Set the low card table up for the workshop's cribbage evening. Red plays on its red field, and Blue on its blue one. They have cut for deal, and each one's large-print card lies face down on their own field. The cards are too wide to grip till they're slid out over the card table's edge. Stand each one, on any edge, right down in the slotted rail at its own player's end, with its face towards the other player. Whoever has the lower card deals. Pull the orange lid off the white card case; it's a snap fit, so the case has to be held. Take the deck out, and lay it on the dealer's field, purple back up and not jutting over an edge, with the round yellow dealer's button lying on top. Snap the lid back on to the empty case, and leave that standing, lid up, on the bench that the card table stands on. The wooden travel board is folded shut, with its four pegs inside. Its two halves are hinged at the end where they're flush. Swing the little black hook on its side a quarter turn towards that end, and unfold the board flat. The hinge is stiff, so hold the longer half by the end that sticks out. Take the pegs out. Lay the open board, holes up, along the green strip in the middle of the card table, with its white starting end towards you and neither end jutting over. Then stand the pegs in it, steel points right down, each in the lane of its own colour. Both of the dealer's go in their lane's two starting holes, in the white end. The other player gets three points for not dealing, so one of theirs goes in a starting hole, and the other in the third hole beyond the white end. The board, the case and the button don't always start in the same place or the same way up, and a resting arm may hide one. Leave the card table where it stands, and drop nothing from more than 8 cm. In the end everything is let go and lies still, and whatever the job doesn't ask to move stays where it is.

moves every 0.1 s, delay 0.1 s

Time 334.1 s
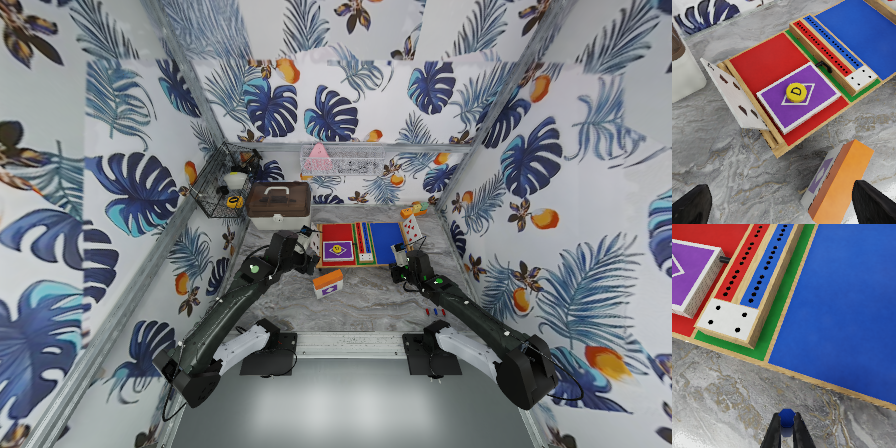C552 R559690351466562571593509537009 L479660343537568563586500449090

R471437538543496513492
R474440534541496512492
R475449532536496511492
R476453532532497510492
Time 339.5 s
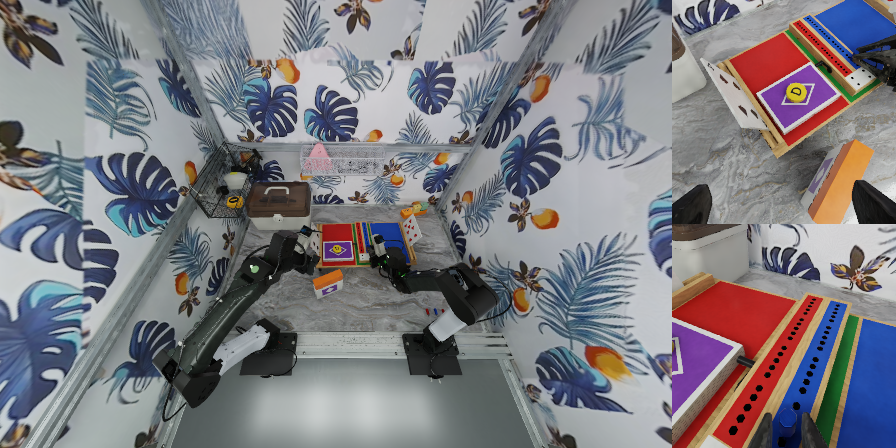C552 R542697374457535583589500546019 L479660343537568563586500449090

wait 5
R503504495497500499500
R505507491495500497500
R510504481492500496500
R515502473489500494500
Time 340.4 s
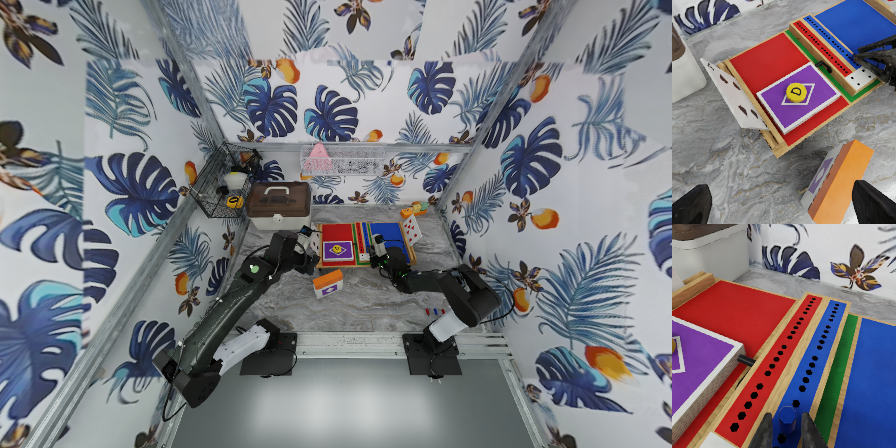C552 R543696374457536583589500546019 L479660343537568563586500449090

R518492468488500494500
R518488467486500493500
R520493467482501492500
R520497470478502492500
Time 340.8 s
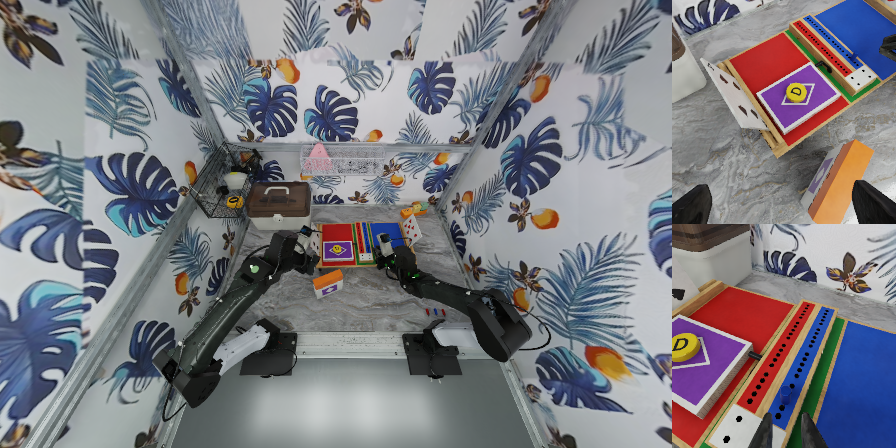C552 R547685366458540582589500546019 L479660343537568563586500449090

R526514465472504491500
R533531458466505490500
R541547449461506489500
R545551444458507488500
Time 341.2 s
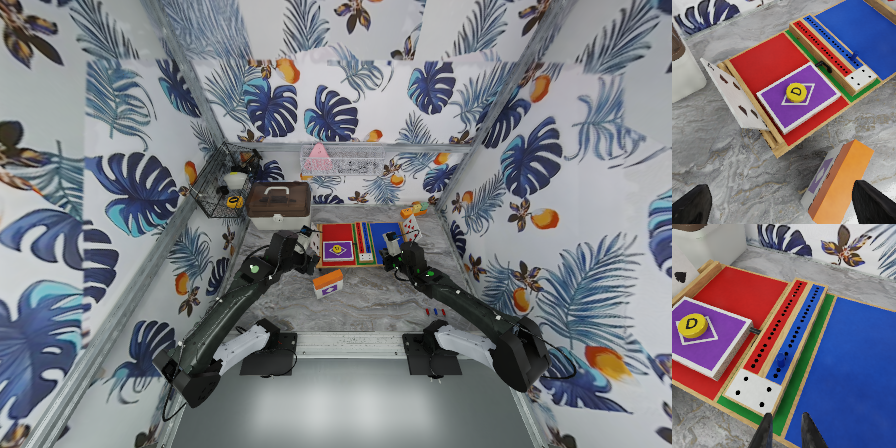C552 R555683357465560572591503541019 L479660343537568563586500449090

R547548438456506488500
R548544434454506488500
R552542430452507488500
R554542427451507487500
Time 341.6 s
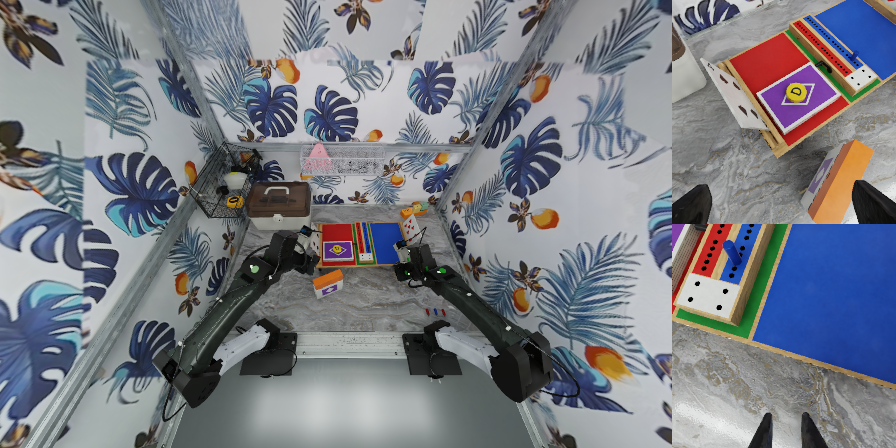C552 R571693342480586547596507529019 L479660343537568563586500449090

R557544428450507486500
R557543430450506485500
R557541433451506486500
R557538436454506486500
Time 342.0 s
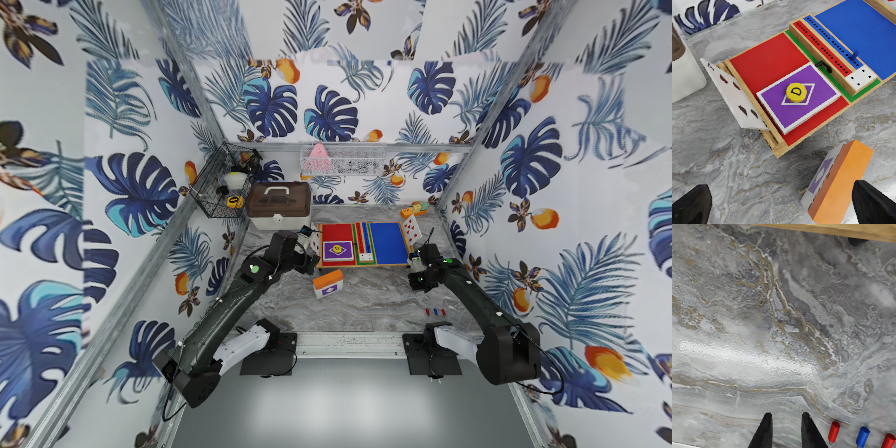C552 R587704328494599511599505514019 L479660343537568563586500449090

R546533444460507491500
R534529449465507495500
R517519459474504498500
R506510469482500500500
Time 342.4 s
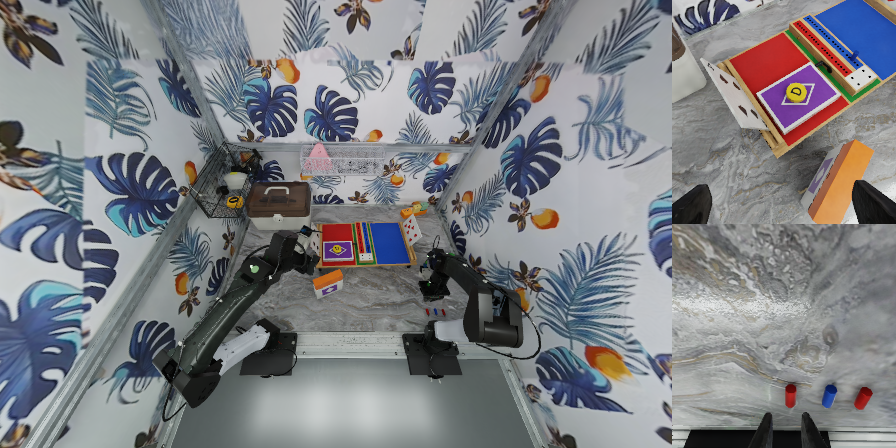C552 R601714317502597477600498502019 L479660343537568563586500449090

R500503476488499501500
R498501478489499502500
R498501478490499502500
R497501478490499502500
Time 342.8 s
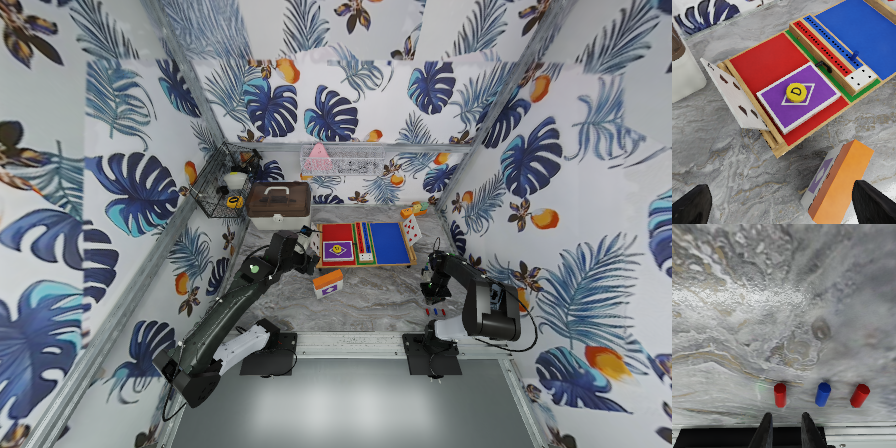C552 R603715315503596473600497501019 L479660343537568563586500449090

R497501479490499502500
R498501485492499502500
R499500491496500501500
R500500496
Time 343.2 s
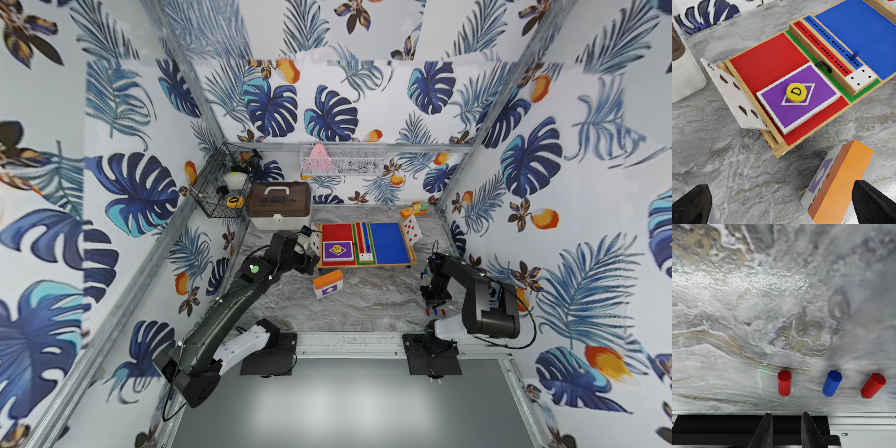C552 R602716311502594466600499503019 L479660343537568563586500449090

hold
hold
hold
hold
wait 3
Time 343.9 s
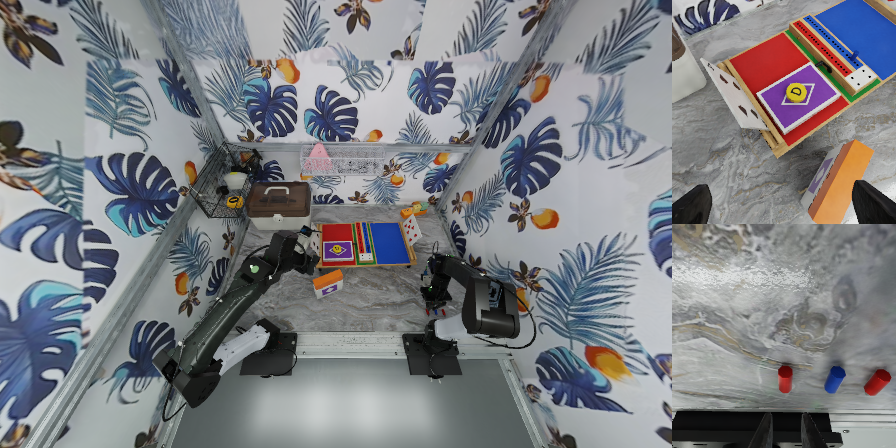C552 R602716310501594465600500502019 L479660343537568563586500449090

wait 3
R500504505502500500500
R501509509503500499500
R500516509503500499500
R500522508
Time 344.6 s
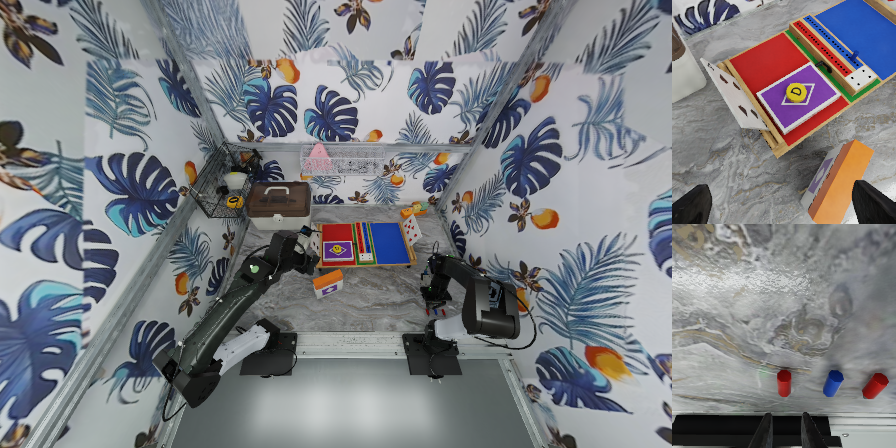C552 R602717311502594467600499502019 L479660343537568563586500449090

R499521503
R499518501500501500500
R499511501500501500500
R499507500498501500500
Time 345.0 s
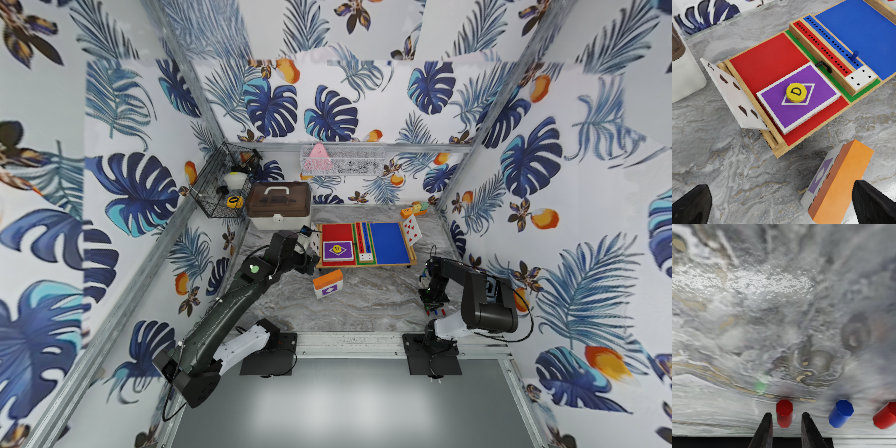C552 R602722311501594466600499502019 L479660343537568563586500449090

R499504500
R499503500
R499503501
R499503501
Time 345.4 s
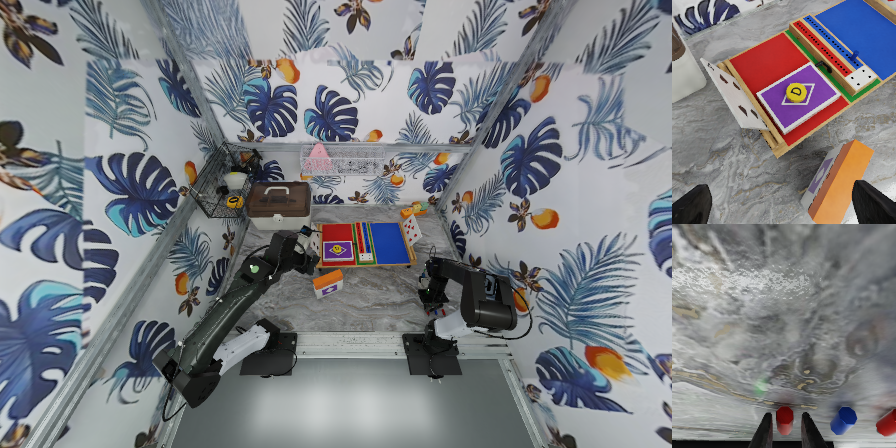C552 R602722310501594465600499502019 L479660343537568563586500449090

R499503501
R499502501
hold
hold
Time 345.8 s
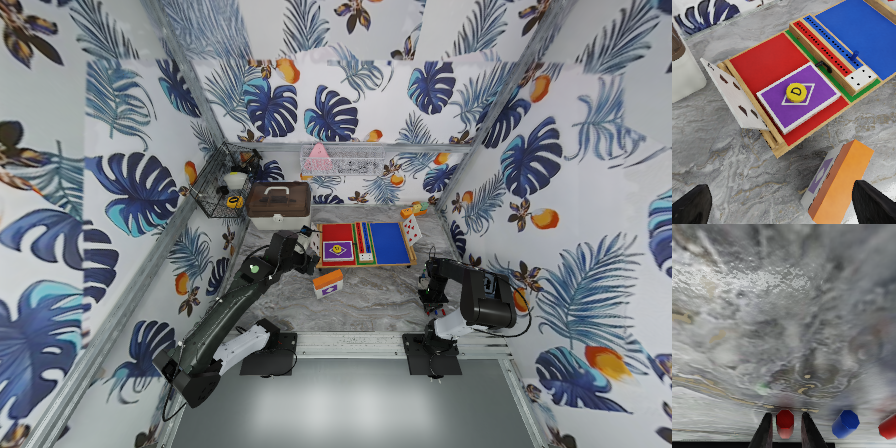C552 R602723310501593464600499501019 L479660343537568563586500449090

hold
hold
R500500501501499500481
R500500501501499500481
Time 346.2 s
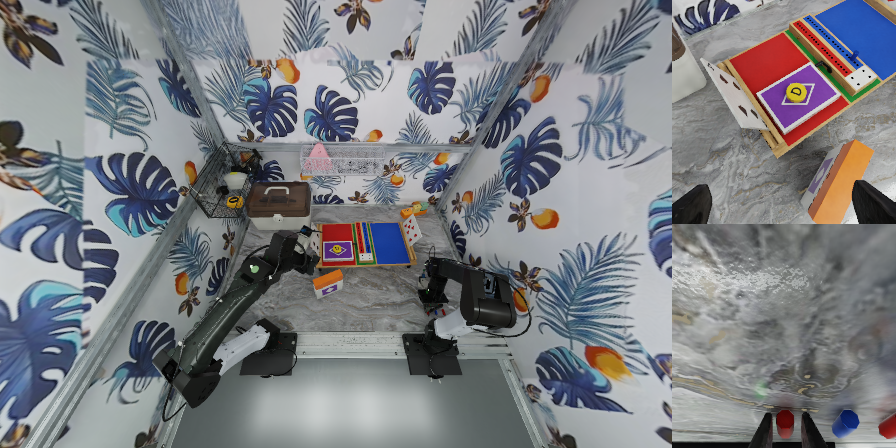C552 R602723310502593464600499502014 L479660343537568563586500449090

R500500501501500500492
R500500501501500500492
R500500501501500500492
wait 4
R496492498500500502492
R493485495499501504492
R480473509509500507492
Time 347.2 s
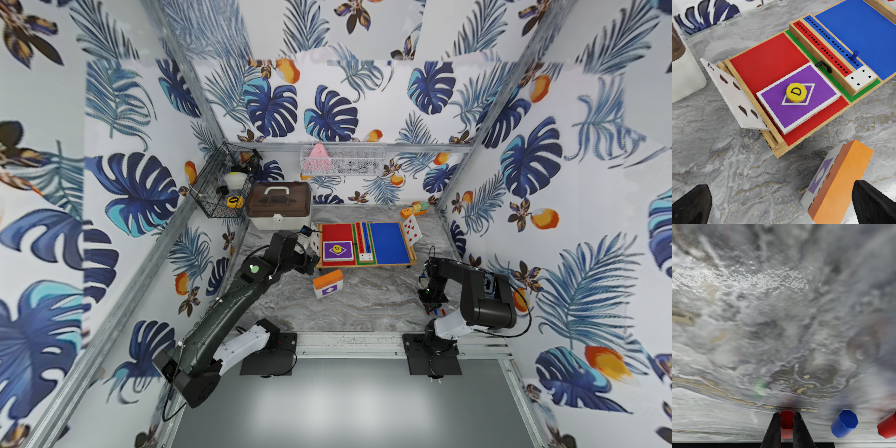C552 R602722311501594466600499502009 L479660343537568563586500449090

R469464523518499510492
R452457549534496513492
R441455565545495515492
R433452571551493517492
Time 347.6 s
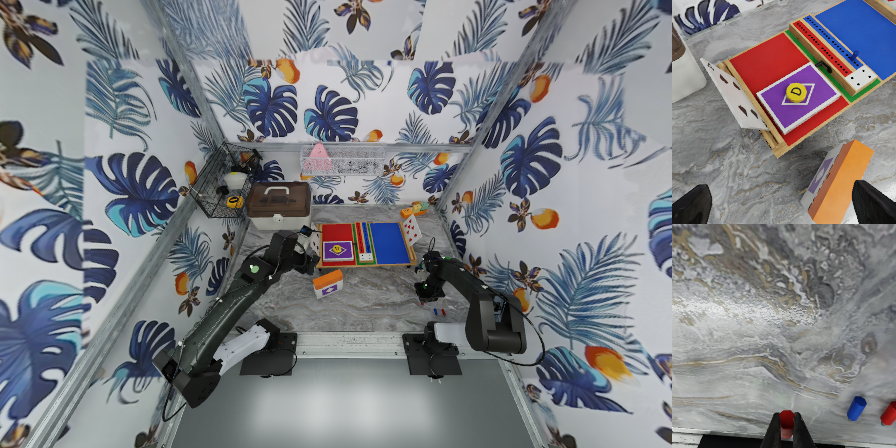C552 R592713320496599491600505509009 L479660343537568563586500449090

R430448576555493518492
R432446572554493519492
R434446566552492519492
R441447558548493518492
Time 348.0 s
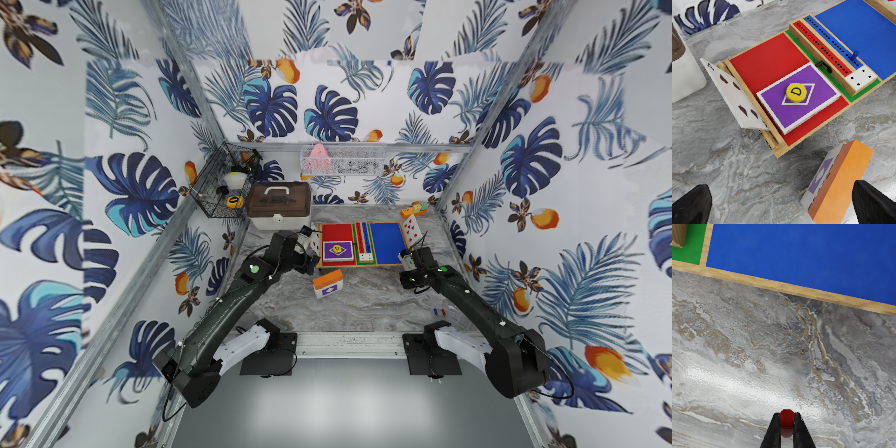C552 R568698340476586544595511530009 L479660343537568563586500449090

R445445555547494517492
R451445550544495516492
R455443546542495516492
R459445542540496516492
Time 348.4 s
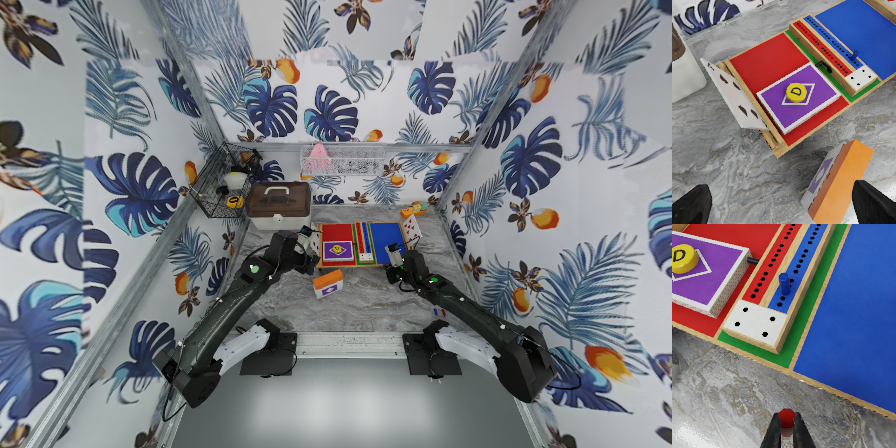C552 R552690351460562568589510544009 L479660343537568563586500449090

R462446538538496515492
R465448533537496514492
R467448531536496514492
R472459526531497512492
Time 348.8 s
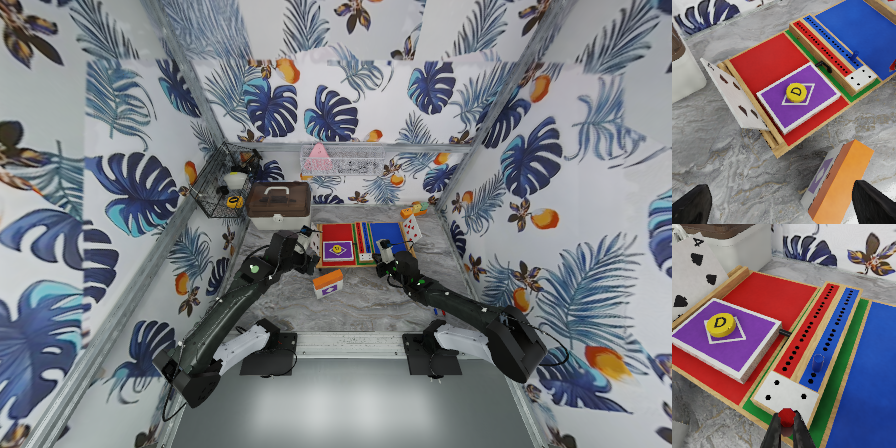C552 R542685358451541577586506551009 L479660343537568563586500449090

R477470523526497511492
R485490518518499508492
R490505514512500505492
R494511508507500502492
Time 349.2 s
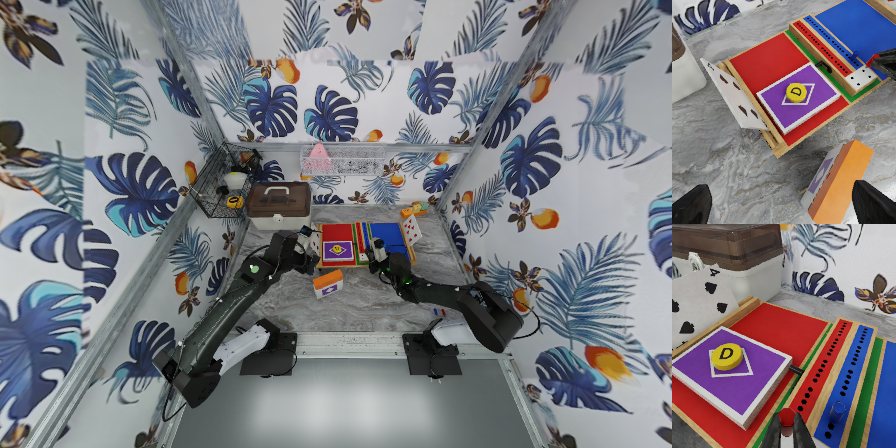C552 R536687364447528580584503555009 L479660343537568563586500449090

R497511505504500500492
R498498505505500502492
R498491505506500503492
R498487505506500503492
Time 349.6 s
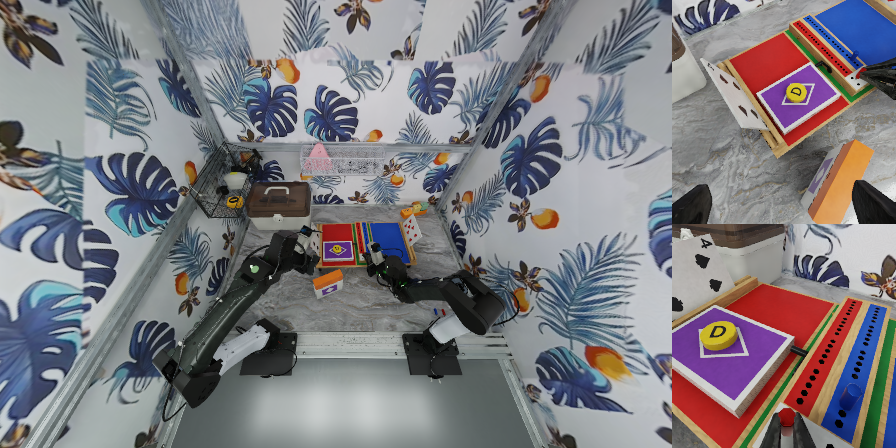C552 R535695364447530579584502555009 L479660343537568563586500449090

R499487504506500503492
R499488504505501502492
R499488504505501502492
R500490504505501502492
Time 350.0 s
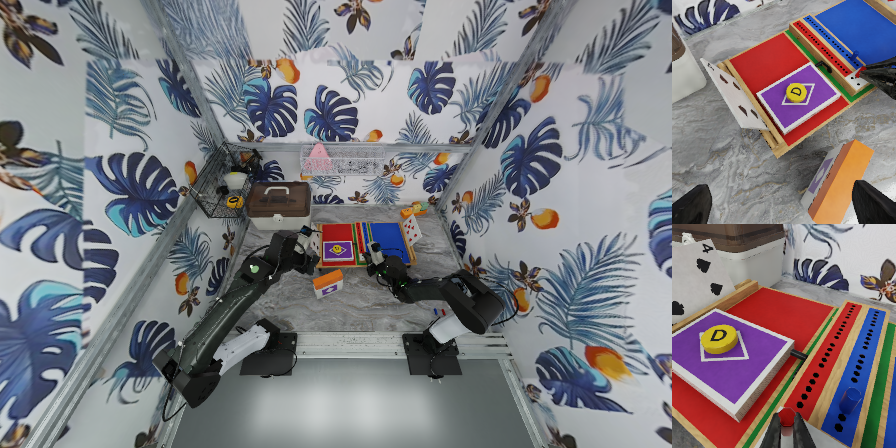C552 R535694364447529580584502555009 L479660343537568563586500449090

R499492503504500502492
R500495502
hold
hold
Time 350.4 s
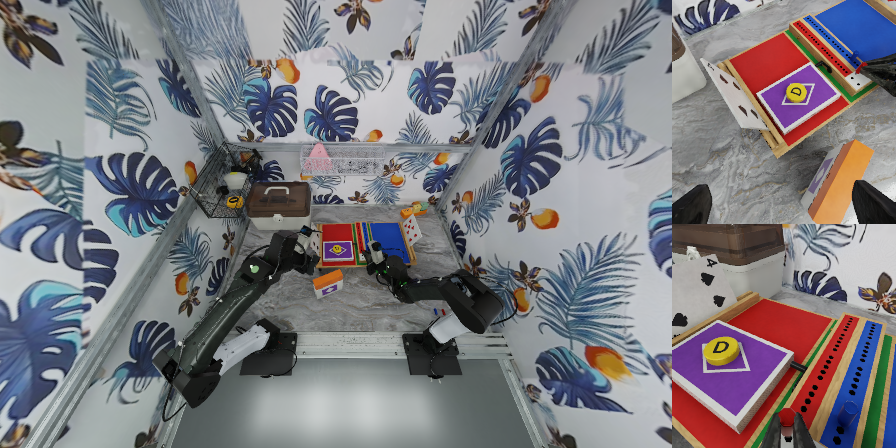C552 R535691365446525581583501555009 L479660343537568563586500449090

hold
R501502500
R500502500
R500502500
R500502500
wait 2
R499500500
R499499500501500500492
R500501501
R500503502502500501492
R501504502
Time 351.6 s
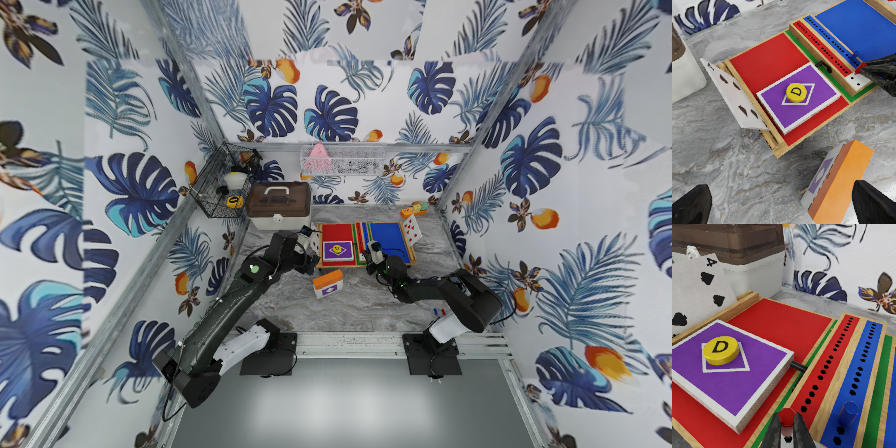C552 R535692365446525581583501555009 L479660343537568563586500449090

R500505501
R501503500501500501492
R502501500
R503500499
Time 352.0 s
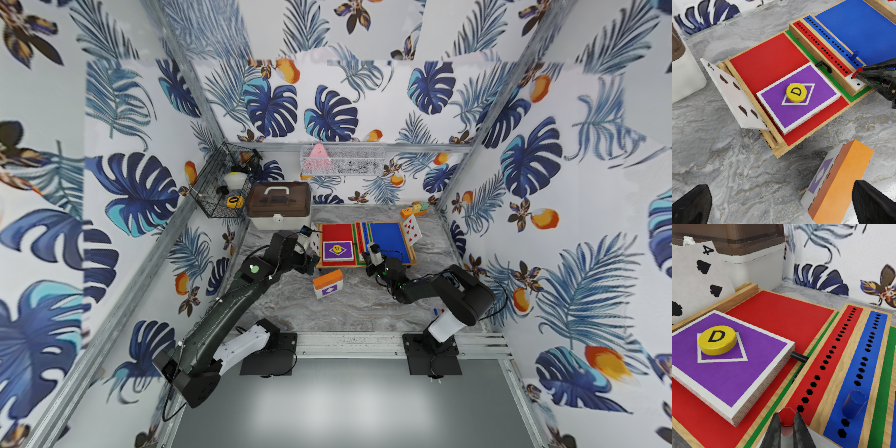C552 R535696365446526580583501555009 L479660343537568563586500449090

R503501498501501500492
R504502497500501500492
R504504496499500499492
R504508496496500497492
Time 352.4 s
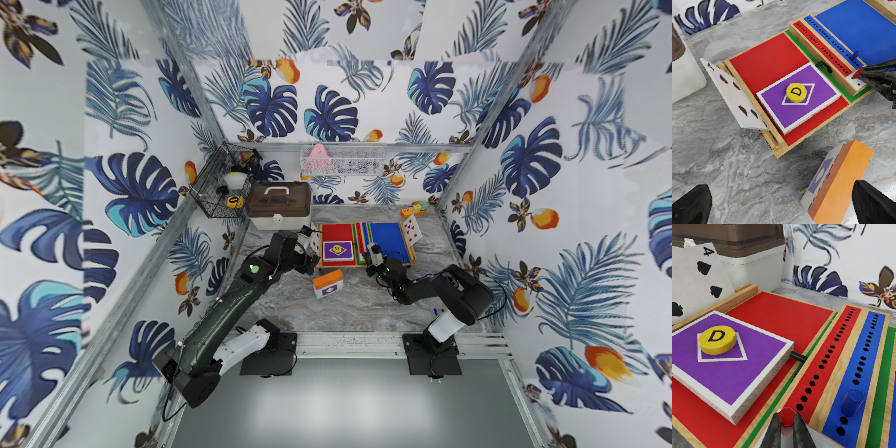C552 R535696365446524581583501555009 L479660343537568563586500449090

R503512495494500496492
R503514497492500494492
R502517498490500493492
R500514500490500493492
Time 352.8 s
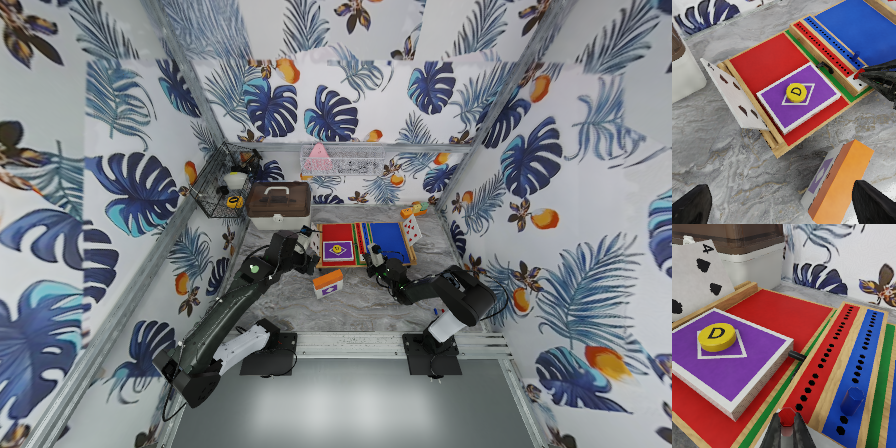C552 R535696364447527580584501555009 L479660343537568563586500449090

R499509502491500494492
R499503503494500496492
R498499504496500497492
R499499502497500498492
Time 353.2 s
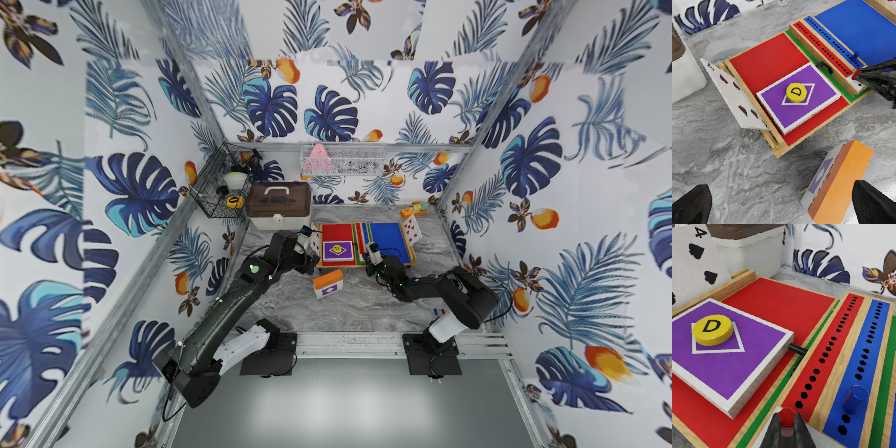C552 R535697365448533579584500555009 L479660343537568563586500449090

hold
hold
hold
hold
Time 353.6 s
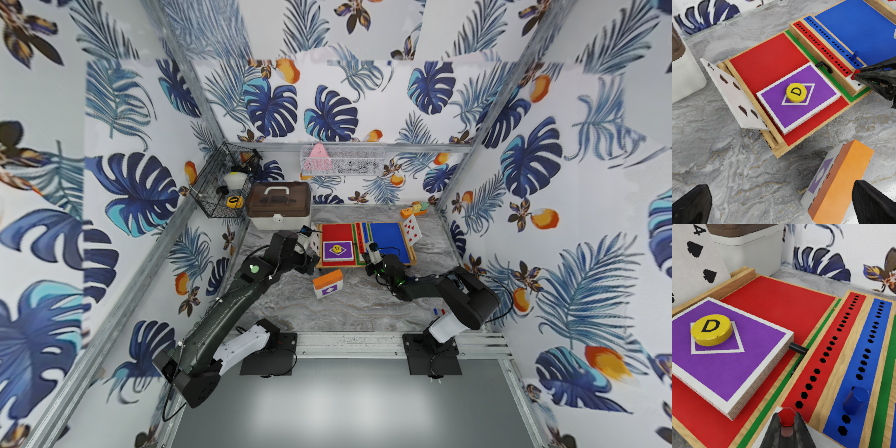C552 R535697365448534579584500555009 L479660343537568563586500449090

hold
hold
hold
hold
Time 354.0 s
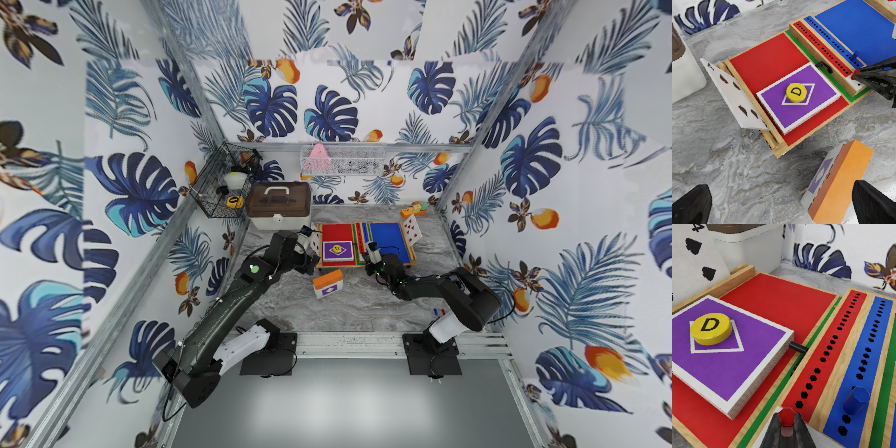C552 R535697365449536578584500555009 L479660343537568563586500449090

hold
R500499500501500500514
R500499500501500500511
R500499500501500501508
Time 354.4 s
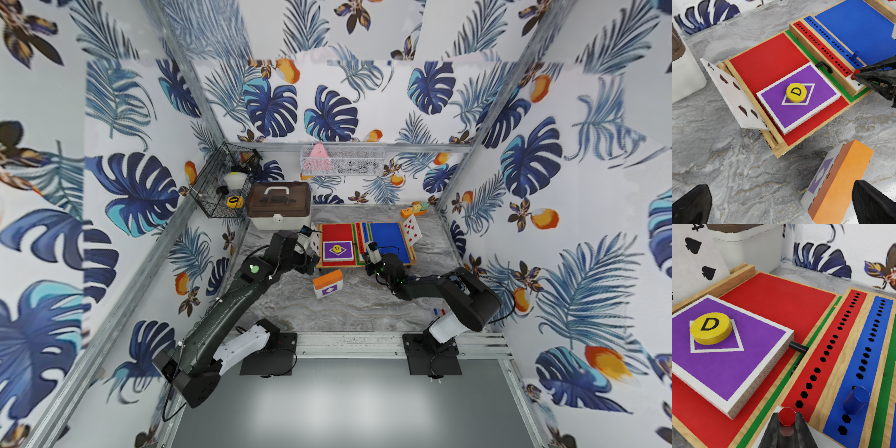C552 R535698365449536578584500555015 L479660343537568563586500449090

R500498501
R500497501
R500497501
R499498501
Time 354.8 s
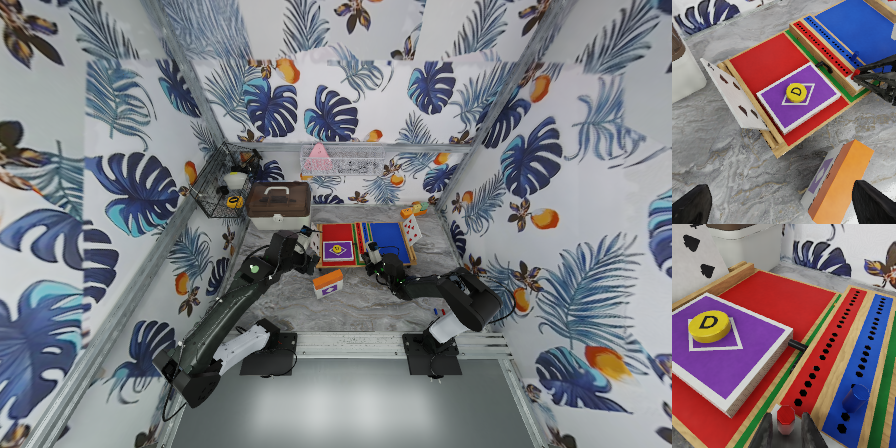C552 R535698365449536578584500555019 L479660343537568563586500449090

hold
hold
R500502499
R500504498
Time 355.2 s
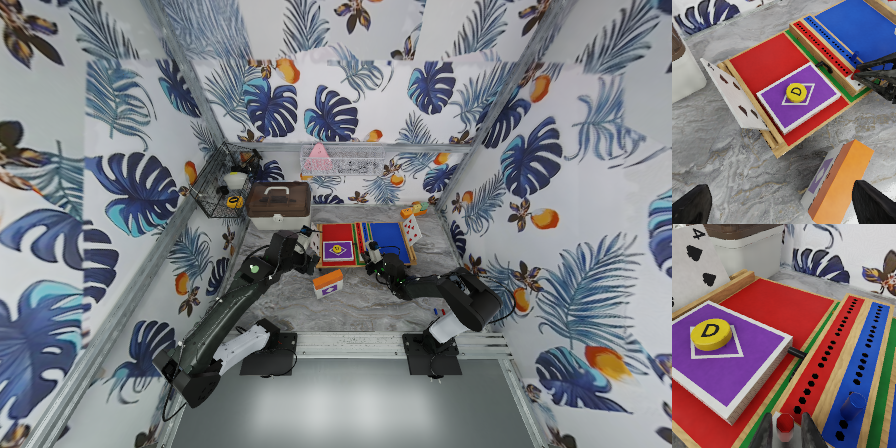C552 R535696366448534579584500555019 L479660343537568563586500449090

R501505498
R501504499
R500503499
hold
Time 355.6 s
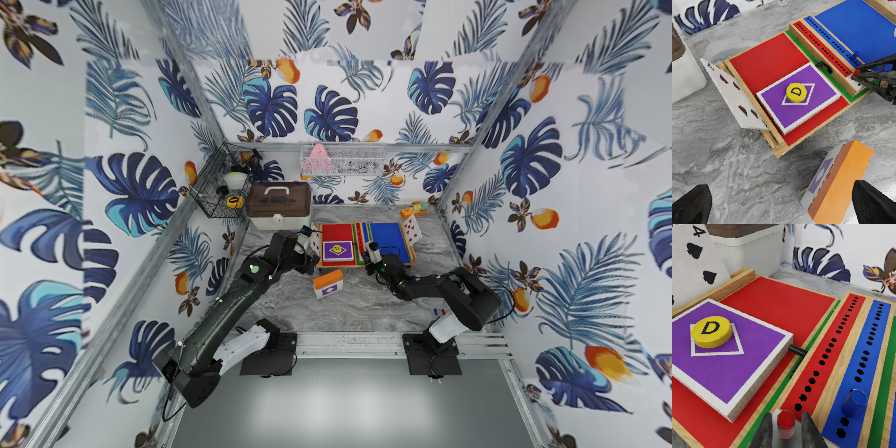C552 R535697366448534578584500555019 L479660343537568563586500449090

hold
R503505496497500498500
R506508492494500496500
R512505482491500494500
R518498474490500493500
R519481472491500494500
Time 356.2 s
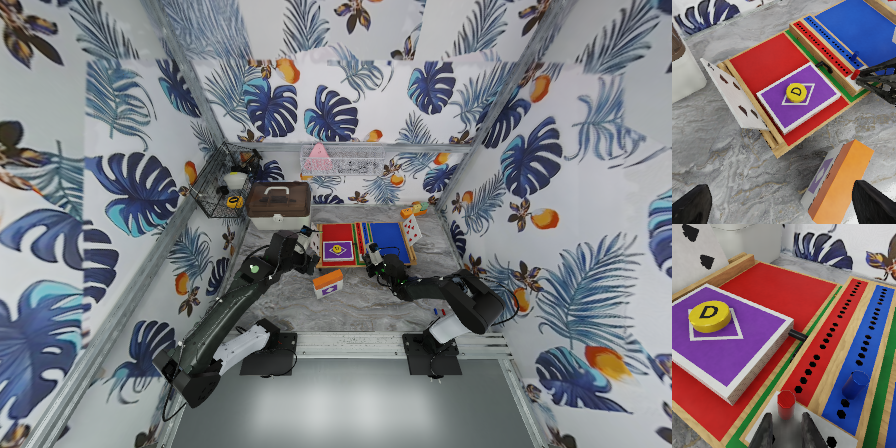C552 R537698363449540577583500555019 L479660343537568563586500449090

R519474473490501494500
R519476475486501493500
R520477478484502493500
R527492474478504492500
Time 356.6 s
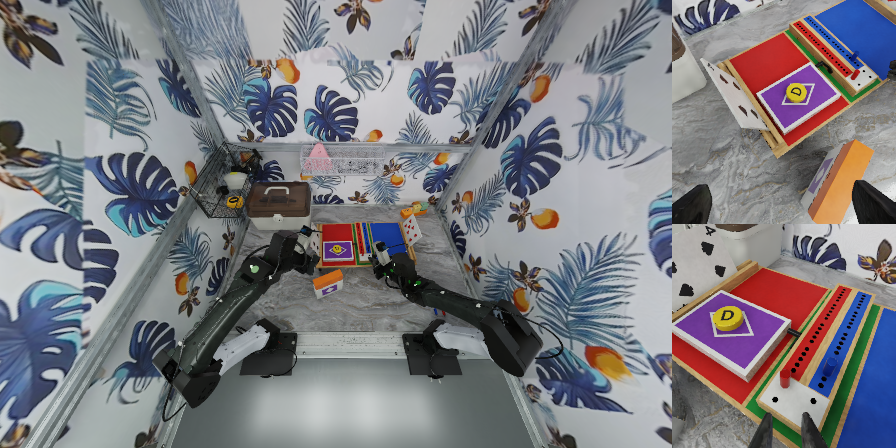C552 R542685356451545575584501555019 L479660343537568563586500449090

R535507467473505490500
R542521459468506489500
R546525455466506488500
R549524450464506488500
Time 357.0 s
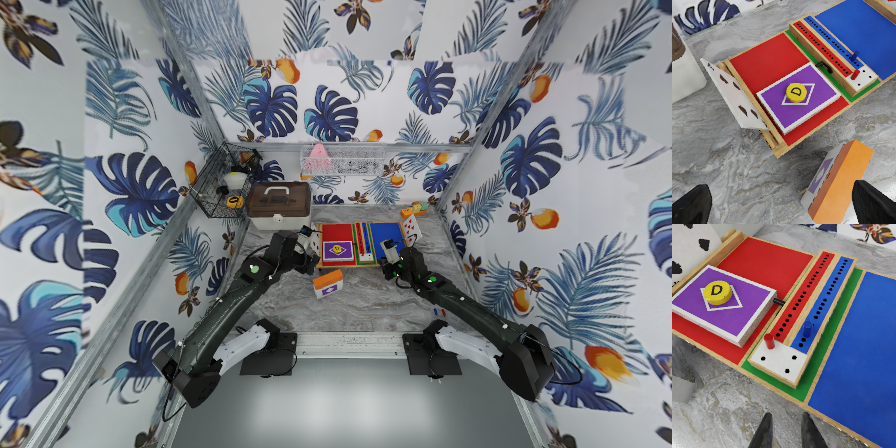C552 R553686348460565565588506548019 L479660343537568563586500449090

R551521446463506488500
R555519442461506487500
R559518438459505485500
R565518437457506483500
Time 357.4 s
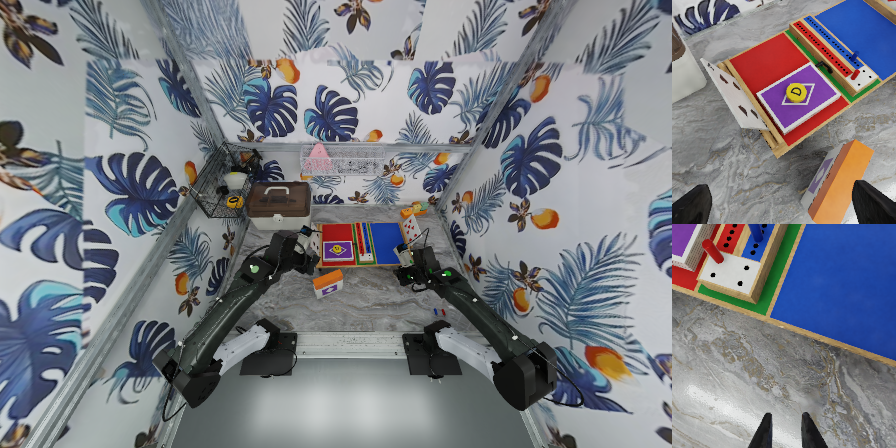C552 R568690339473585546593510536019 L479660343537568563586500449090

R568519435454506482500
R572519438454507482500
R574517442456507481500
R570521451461507483500
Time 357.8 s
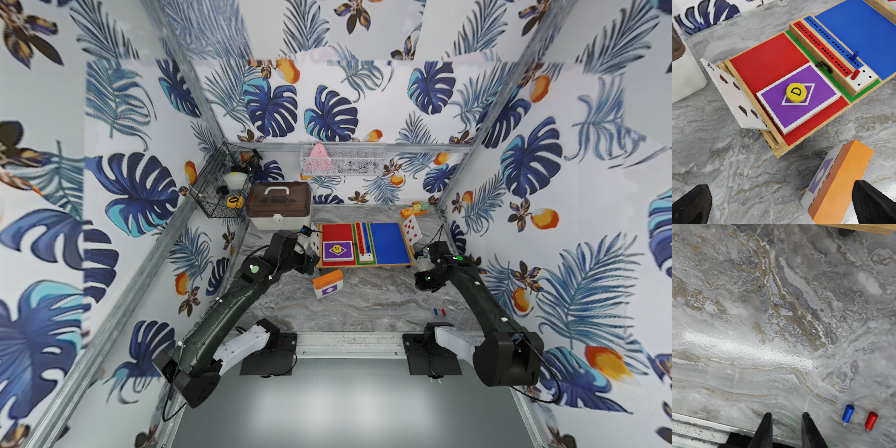C552 R594698324494600503599506513019 L479660343537568563586500449090

R565525460465507484500
R547533470474504489500
R531540477481503494500
R512531478487500498500
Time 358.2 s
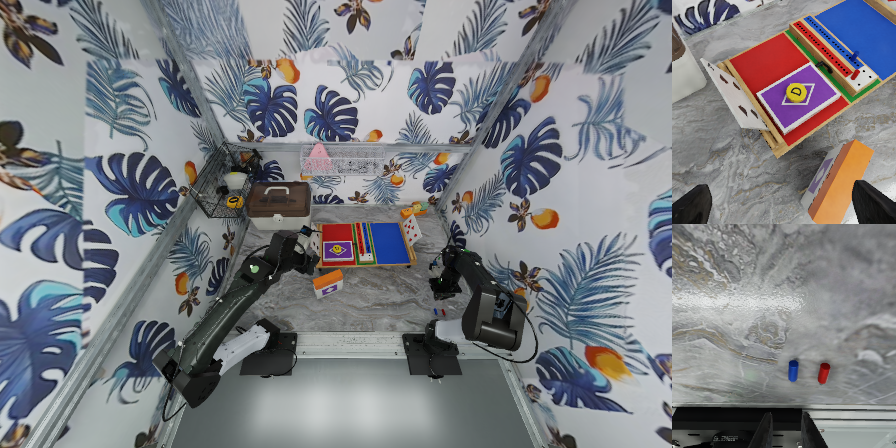C552 R610711316502597474600498501019 L479660343537568563586500449090

R501520479489499501500
R498506484493498501500
R497500486494498502500
R498497487494498501500
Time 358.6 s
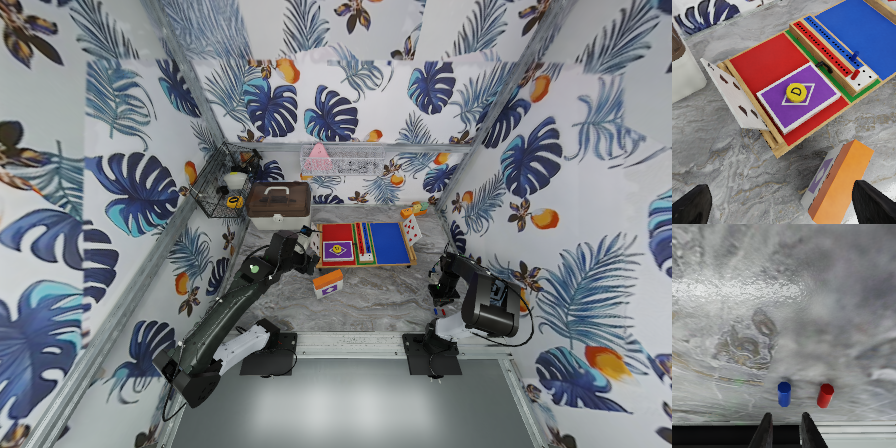C552 R611717314502595470600498501019 L479660343537568563586500449090

R497496487493499501500
R497495486493499502500
R497495485493499502500
R497495486493499501500
